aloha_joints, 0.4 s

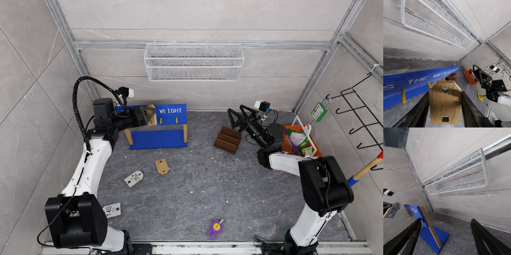R joints 13 103 53 65 -24 27, 480 -131 287, 78 58 24, 62 -70 -34, 85. L joints 5 85 74 -15 44 -19, 434 224 320, 70 -65 -30, -39 -70 59, 51. Camera -121 65 891, 64 -1 -77, -1 -100 1
[0.085, 1.484, 1.288, -0.264, 0.776, -0.338, 0.56, 0.221, 1.798, 0.918, 1.141, -0.414, 0.467, 0.92]

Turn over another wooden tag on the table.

[-0.007, 1.533, 1.327, -0.020, 0.844, -0.405, 0.11, 0.226, 1.808, 0.932, 1.204, -0.608, 0.515, 0.92]
